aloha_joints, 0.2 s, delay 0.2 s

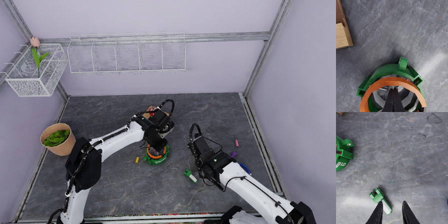R joints 32 65 45 -42 13 23, 247 -195 110, 49 5 -87, 9 -100 0, 28. L joints -44 123 102 -52 -1 3, 351 -26 68, 21 -19 -96, -71 -70 -1, 1. Camera -106 -60 888, 63 -1 -78, -2 -100 -1
[-0.762, 2.141, 1.773, -0.911, -0.012, 0.050, 0.01, 0.567, 1.128, 0.779, -0.741, 0.233, 0.404, 0.31]

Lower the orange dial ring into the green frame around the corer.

[-0.761, 2.152, 1.727, -0.861, -0.011, 0.049, 0.00, 0.567, 1.128, 0.779, -0.741, 0.233, 0.404, 0.31]
